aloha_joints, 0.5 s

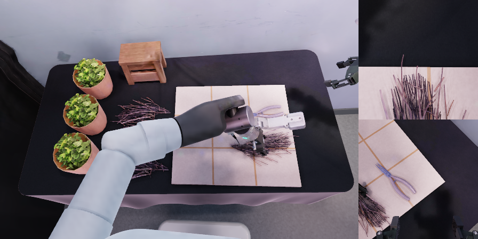R joints 112 61 -116 -65 57 28 61, 554 -343 277, 33 48 -81, 82 -58 -1, 69. L joints -76 -10 107 -52 -61 36 -26, 422 -190 35, 4 -48 -87, -100 -9 1, 50. Camera 137 9 866, 40 12 -91, 8 -99 -10
[-1.319, -0.168, 1.864, -0.903, -1.064, 0.626, -0.449, 0.72, 1.951, 1.064, -2.033, -1.137, 0.995, 0.482, 1.065, 0.99]

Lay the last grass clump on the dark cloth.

[-1.383, -0.070, 1.766, -1.070, -1.046, 0.733, -0.446, 0.13, 1.951, 1.064, -2.033, -1.137, 0.995, 0.482, 1.065, 0.99]
